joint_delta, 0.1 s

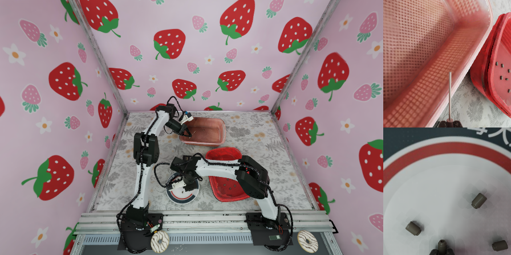R joints 65 121 88 -49 -7 -43, 163 95 20, -5 19 -98, 95 32 1, 6. L joints -13 139 129 -78 49 28, 435 73 120, -15 -75 -65, -61 -44 65, 4. Camera -124 63 878, 63 0 -77, -1 -100 0

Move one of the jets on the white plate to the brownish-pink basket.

R499496514482500498495 L500500500500500500496
